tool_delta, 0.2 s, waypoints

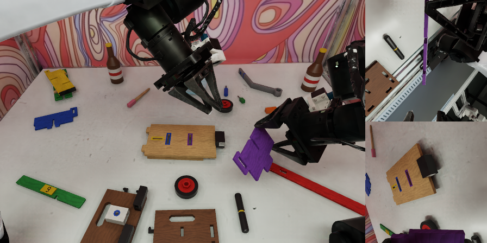R 166 355 338, -51 69 51, 59 71 -38, 57. L 42 259 323, 59 72 -37, 64 -69 -34, 21. Camera 495, -2 68 74, 100 3 0

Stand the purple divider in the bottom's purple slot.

R502497498501500500460 L500500500500500500501
